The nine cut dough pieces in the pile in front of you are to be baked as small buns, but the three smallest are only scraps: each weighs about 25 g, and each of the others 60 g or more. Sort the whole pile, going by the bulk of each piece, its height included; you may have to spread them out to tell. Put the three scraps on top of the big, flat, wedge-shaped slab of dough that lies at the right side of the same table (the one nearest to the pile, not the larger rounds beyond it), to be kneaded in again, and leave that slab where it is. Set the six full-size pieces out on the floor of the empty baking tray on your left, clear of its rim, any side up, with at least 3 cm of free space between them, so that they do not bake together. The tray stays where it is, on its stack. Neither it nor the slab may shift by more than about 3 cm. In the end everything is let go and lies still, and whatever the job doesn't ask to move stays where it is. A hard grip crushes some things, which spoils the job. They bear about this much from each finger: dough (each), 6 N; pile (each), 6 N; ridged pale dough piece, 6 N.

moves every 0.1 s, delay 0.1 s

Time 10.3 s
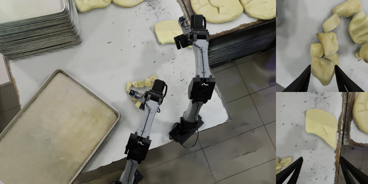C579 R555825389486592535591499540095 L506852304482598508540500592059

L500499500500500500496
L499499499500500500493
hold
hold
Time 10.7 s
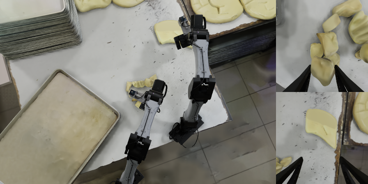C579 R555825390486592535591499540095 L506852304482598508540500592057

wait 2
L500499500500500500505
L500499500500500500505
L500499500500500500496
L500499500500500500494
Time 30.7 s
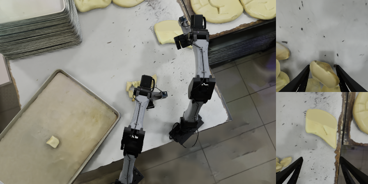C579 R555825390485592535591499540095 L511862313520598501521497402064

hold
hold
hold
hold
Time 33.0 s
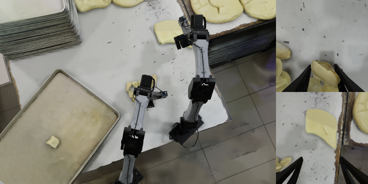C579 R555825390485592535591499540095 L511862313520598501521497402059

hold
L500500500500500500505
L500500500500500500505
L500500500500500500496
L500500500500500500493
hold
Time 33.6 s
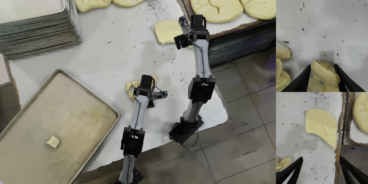C579 R555825390485592535591499540095 L511862313520598501521497402059

hold
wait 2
L500500500500500500505
L500500500500500500505
L500500500500500500496
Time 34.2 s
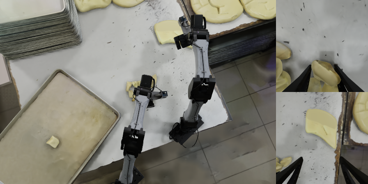C579 R555825390485592535591499540095 L511862313520598501521497402059

L500500500500500500493
hold
hold
hold
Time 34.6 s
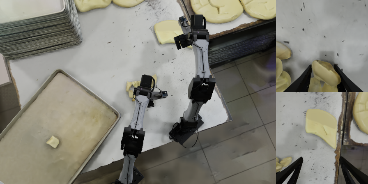C579 R555825390485592535591499540095 L511862313520598501521497402055

hold
L500500500500500500505
L500500500500500500505
L500501500500500500496
L500500500500500500494
hold
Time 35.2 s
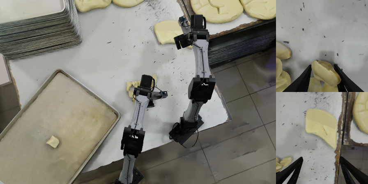C579 R555825390485592535591499540095 L511862313520598501521497402056

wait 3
L500493500
L500486500
L500468500
L500452501
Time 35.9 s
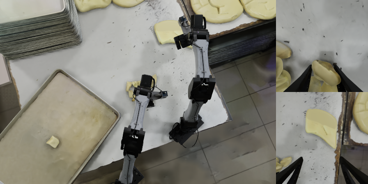C579 R555825390485592535591499540095 L511860313520598500521496402055

L500448500
L499452496
L498468491
L498480490497500501500
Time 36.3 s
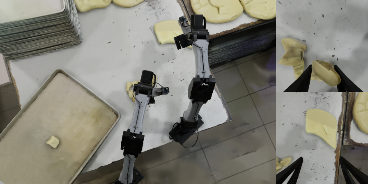C579 R555825390485592535591499540095 L512844315521598504521499402055

L498490492
L499493495
L499494499
L500495500
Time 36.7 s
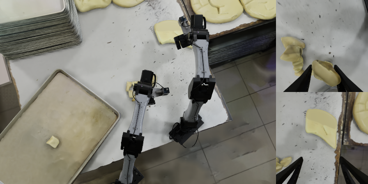C579 R555825390485592535591499540095 L511843313520598500521496402055

L500495501
L500496501
L500496501
L500496502
L500497501
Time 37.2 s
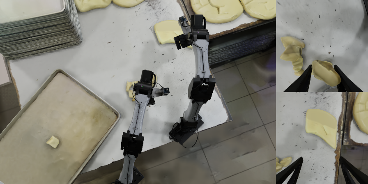C579 R555825390485592535591499540095 L511843313520598500521496402055

L500497501
hold
hold
R495501494500502500495 L493499495500498500500
R491503487499503500495 L487498491500497500500
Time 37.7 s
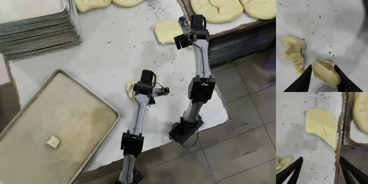C579 R555825389485592535591499540094 L511842313520598501521496402055

R485505476499506500495 L476497482501495500500
R478502469500507500495 L467489480503492499500
R475499468501508499495 L461482482506490499500
R475498469502509499495 L460480486508490499500
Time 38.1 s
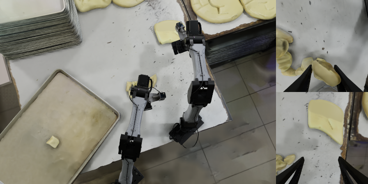C579 R551829381486594531593501537088 L505846305519598495525491404055

R477502470502511499495 L462485484507490499500
R479505469501512499495 L464490481505491499500
R479505469501512499495 L463492480504491499500
R479504470501512499495 L462492480505492499500
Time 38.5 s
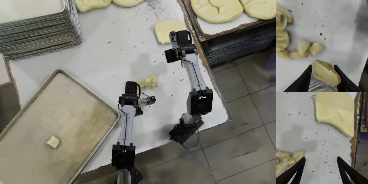C579 R542831369489595531595501531081 L493842298519598500535493407055

R479504470501512499495 L463492479505492499500
R479505469501512499495 L464492478505493500500
R480506468501513499495 L464492478504493500500
R481506468500513499495 L465493478504493500500
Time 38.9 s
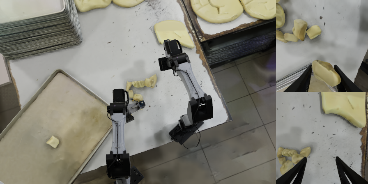C579 R533833358491595530597501524075 L480841290519598503545494411055

R481506468500513499500 L464494476503493500500
R481507468500514499500 L464494474503493500500
R482508467500514499500 L464494474503494500500
R482508466500514499500 L464495474503494500500
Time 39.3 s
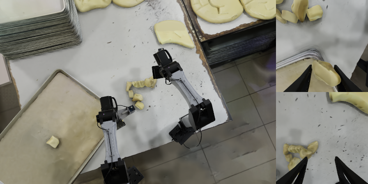C579 R525836347494596529599501517071 L468840281518598506554495416055

R483508466500514498500 L465495474503494500500
R484508466500514498500 L466496473502494499500
R485508466499514498500 L467496472502494499500
R486509465499515497500 L467496471502494499500
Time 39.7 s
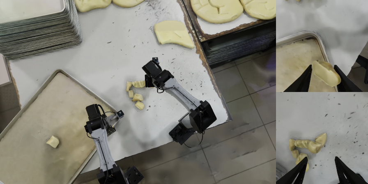C579 R516839336495596527600502509071 L455839274517598509562496421055

R487508465499515497500 L469497470501495499500
R486510465499515497500 L470496470501495499500
R488512465499515496500 L471496470501495499500
R488514466499515495500 L472497469501495498500
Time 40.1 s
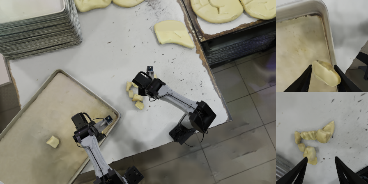C579 R508840324496597526600504501071 L443839265515598511569498428055

R488515466498514495500 L471497469501495498500
R488514466499515495500 L471497469501495498500
R486511468500514496500 L472497470501495498500
R486507473501513497500 L472496472501495498500
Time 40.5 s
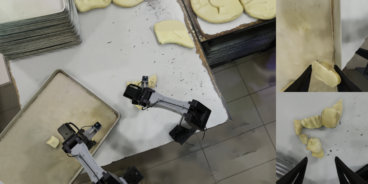C579 R501845312500598522600502492071 L431838256514598512576497435055

R487504478501513497500 L470496474501495498500
R489503481501512497500 L469498475501495498500
R495503488502509497500 L469502474501495498500
R501501494502506497500 L470505473501495497500
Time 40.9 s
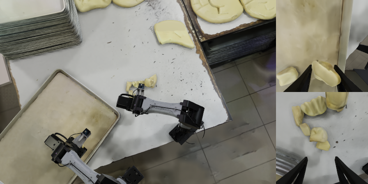C579 R495848303502598521599501483071 L418837246512598514582498442055

R506500500502505497500 L470505474501495497500
R506499502502503497500 L472513477501496498500
R506499502502502496500 L474521479501496498500
R506499502502501496500 L480522484501498498500
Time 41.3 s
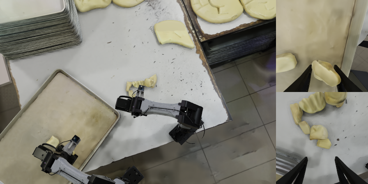C579 R495848302503598520598502480071 L409839238512598515586498448055

R505499502502500497500 L487522491
R504500502502500497500 L494520497
R503500501 L499516499
L502515498
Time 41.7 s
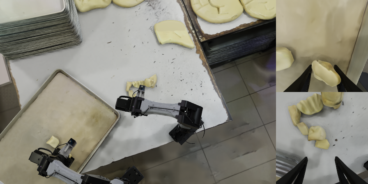C579 R496847303505598521598499479071 L404845235511598515586498450055

L503512498501500498517
L503510498501500498517
L504508498501500497510
L505508498501500497500
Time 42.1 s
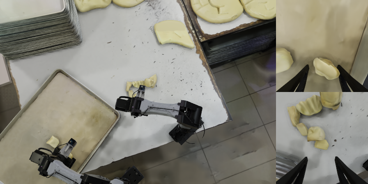C579 R496847303506597522598498479071 L404846235510598516586499449071

L505508497501500497500
L505508497501500497500
L504506498501500497500
L503504500
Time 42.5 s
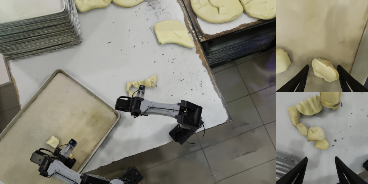C579 R496847303506597522598498479071 L404847235512598516586498449071

L501495500
L500488498
L499480497
L497475496
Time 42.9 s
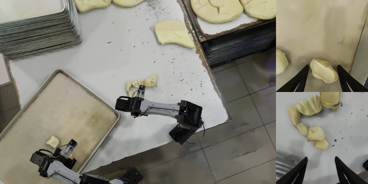C579 R496847303506597522598498479071 L405847234513598516586497449071

L497474497
L500477497
L502480497
L502482497
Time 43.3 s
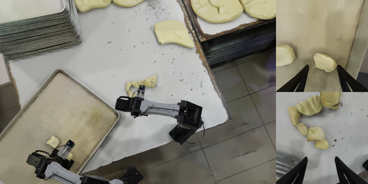C579 R496847303506597522598498479071 L403842233513598517586497449071

L501482497
L501483497
L500483498
L500483498
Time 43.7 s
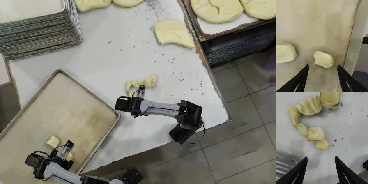C579 R496847303506597522598498479071 L403840233514598516586496449071

L500485499
L500488499
L501490499
L501490500
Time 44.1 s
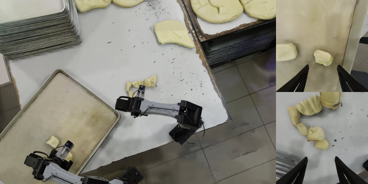C579 R496847303506597522598498479071 L403838232514598516586496449071

L500491500
L500491500
L500491500
L500493500
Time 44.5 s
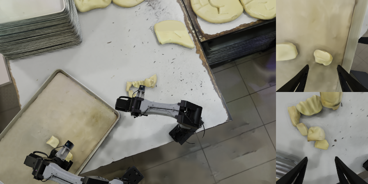C579 R496847303506597522598498479071 L403837232514598516586496449071

L500494500
L500495500
L500496500
hold
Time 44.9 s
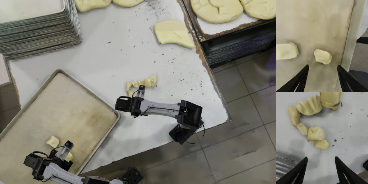C579 R496847303506597522598498479071 L403836232514598516586496449071

hold
hold
hold
R499506502500504501500
R499512503500508501500
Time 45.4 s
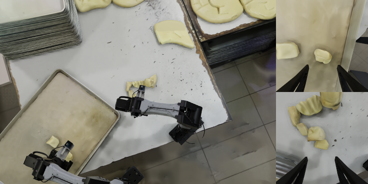C579 R496847303506597522598499479071 L403835232513598517586497449071

R501519505500507500500
R504523505499506499500
R506525505499504499500
R506525505499503499500
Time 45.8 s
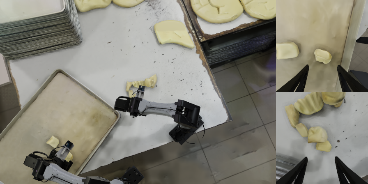C579 R495851303506597522597499475071 L403835232513598517586497449071

R505524505
R505521504
R505519504
R506516503
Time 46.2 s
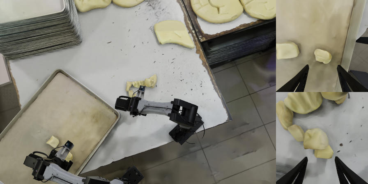C579 R496857305507597522596499473071 L403835232513598517586497449071

R506515503
R507515503
R507513502
R508512501
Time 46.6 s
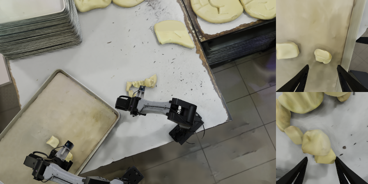C579 R495860306506597522596500473071 L403835232513598517586497449071

R507511501
R508510501
R508509501
R508507501
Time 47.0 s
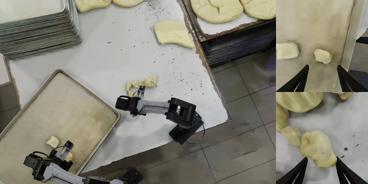C579 R495862306506597522596501473071 L403835232513598517586497449071

R508506500
R508506500
R508506500
R507505500
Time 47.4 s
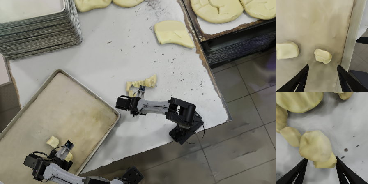C579 R496862306506597522596500473071 L403835232513598517586497449071

R505504500
R502502499
hold
hold
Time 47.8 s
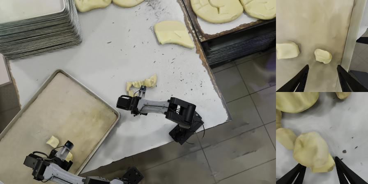C579 R497864306507597521596499473071 L403835232513598517586497449071

hold
R500500500500500500495
R500500500500500500495
R500500500500500500495
R500500500500500500495
R500500500500500500495
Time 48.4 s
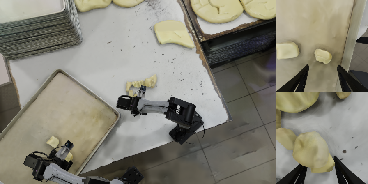C579 R497864306507597521596499473065 L403835232513598517586497449071

R500500500500500500495
R500500500500500500495
hold
hold
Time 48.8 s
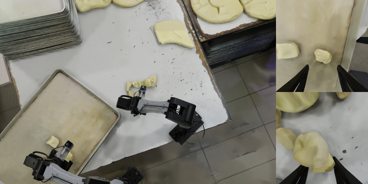C579 R497864306507597521596499473059 L403835232513598517586497449071

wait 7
R501500500500500500505
R500500500500500500505
R500500500500500500496
R500499500501500500494
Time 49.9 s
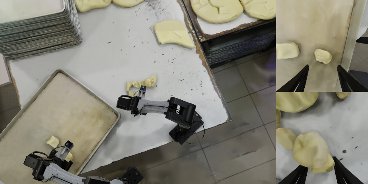C579 R497864306507597521596499473060 L403835232513598517586497449071

hold
hold
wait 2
R501500501500501500505
R500500501500501500505
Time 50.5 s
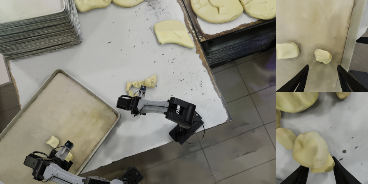C579 R497864306507597521596499473057 L403835232513598517586497449071

R500500501500500500496
R500499500500500500494
hold
hold
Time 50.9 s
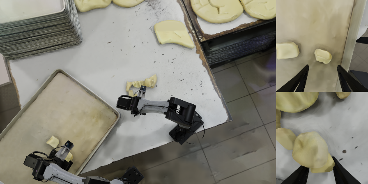C579 R497864306507597521596499473056 L403835232513598517586497449071

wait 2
R500500500500500500505
R500500500500500500505
R500500500500500500496
R500500500500500500494
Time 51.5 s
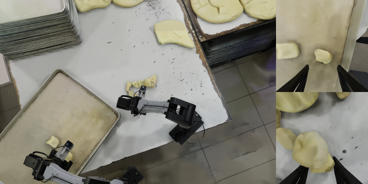C579 R497864306507597521596499473058 L403835232513598517586497449071

hold
hold
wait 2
R500500500500500500505
R500500500500500500505
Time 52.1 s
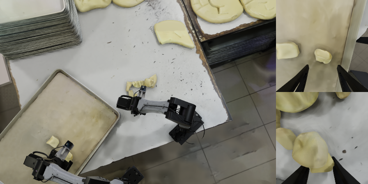C579 R497864306508597521596498473055 L403835232513598517586497449071

R500500500500500500496
R500500500500500500494
hold
hold
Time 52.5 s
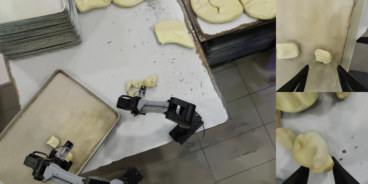C579 R497864306508597521596498473053 L403835232513598517586497449071

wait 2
R500500500500500500505
R500500500500500500505
R500500500500500500496
R500500500500500500494
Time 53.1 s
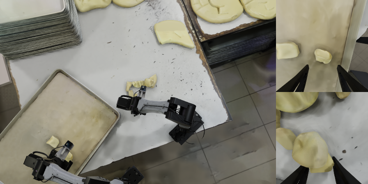C579 R497864306508597521596498473056 L403835232513598517586497449071

hold
hold
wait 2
R500500500500500500505
R500500500500500500505
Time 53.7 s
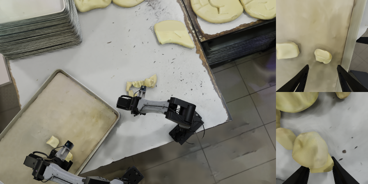C579 R497864306508597521596498473053 L403835232513598517586497449071

R500500500500500500496
R500500500500500500494
hold
hold
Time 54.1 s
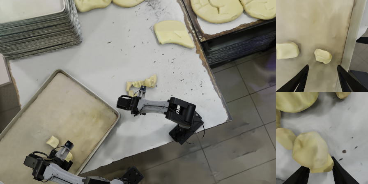C579 R497864306508597521596498473052 L403835232513598517586497449071

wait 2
R500493500
R500486500
R500469500
R498452500
R496446501
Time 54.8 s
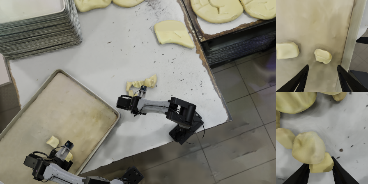C579 R498860306509597521596497473052 L403835232513598517586497449071

R499450500
R505467499
R508480498
R506488498
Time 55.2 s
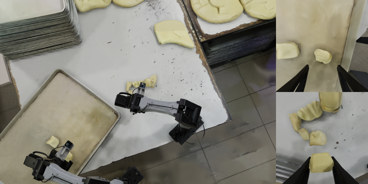C579 R496848306507597521596499473052 L403835232513598517586497449071

R502490499
R499490501
R497491501
R496491501501500503500
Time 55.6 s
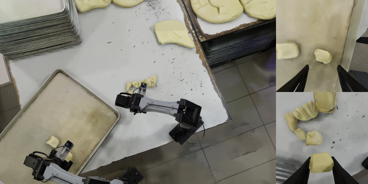C579 R498847306510597521596496473052 L403835232513598517586497449071

R496491501501500503500
R497492502501500503500
R498494501
R499498500
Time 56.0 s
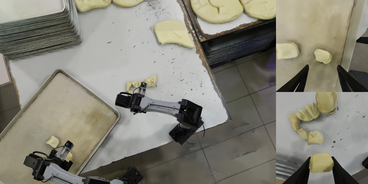C579 R497845306508597521596498473052 L403835232513598517586497449071

hold
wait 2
R504500508 L506501505500497500500
R508500514 L512501510500493500500
R514500525 L521499518501488501500
